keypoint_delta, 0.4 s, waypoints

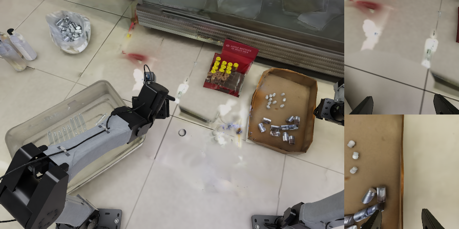R 544 697 351, 11 92 37, 95 2 -32, 49. L -58 671 384, 8 70 71, 100 -7 -5, 73. Camera 800, 1 90 45, 100 -1 0

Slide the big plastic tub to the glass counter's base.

R490463496475487526520496510 L445482470500500496514505497
